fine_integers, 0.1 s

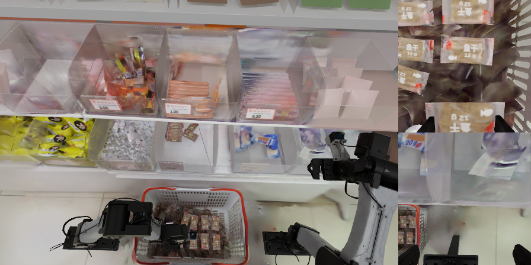R 200 -445 183, 45 0 -89, 2 -100 1, 95. L 24 66 -269, 2 -31 -95, -100 -3 -1, 60. Camera -104 -8 838, 55 -1 -83, 2 -100 2
20047,-44477,18338,30523,321,7281,9460,2430,6565,-26939,20876,-20301,3418,5960

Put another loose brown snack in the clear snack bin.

20045,-44465,18339,30528,321,7282,9460,4237,8449,-21971,21985,-21204,3492,5328
